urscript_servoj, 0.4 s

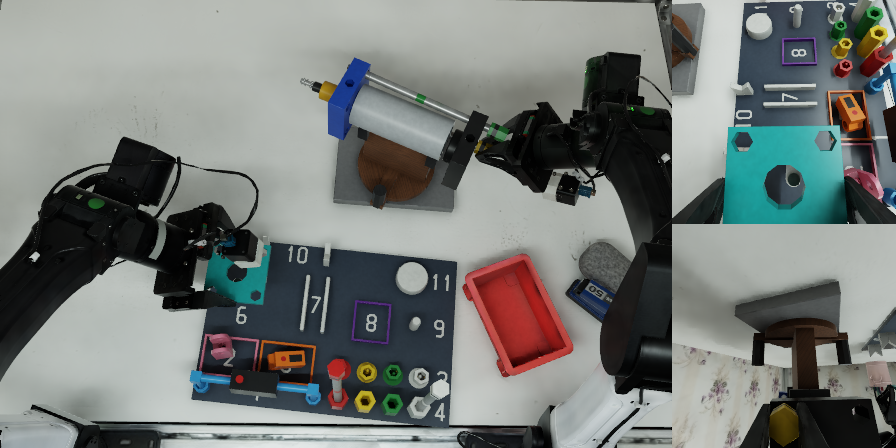R joints -6 107 78 -46 -42 115, 404 -235 123, 28 65 -71, -91 41 1, 17. L joints -20 85 55 -47 39 71, 230 108 117, -4 -65 -76, -100 9 -2, 78. Camera -23 -23 990, 34 0 -94, 1 -100 1
servoj([-0.0995, 1.8731, 1.3686, -0.7977, -0.7313, 1.9985]) # right
rq_move(208) # right
servoj([-0.3405, 1.4894, 0.9582, -0.8240, 0.6797, 1.2354]) # left
rq_move(33) # left

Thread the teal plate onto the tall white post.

rq_move(255) # right
servoj([-0.3406, 1.4775, 0.9524, -0.8511, 0.6886, 1.2444]) # left
rq_move(149) # left
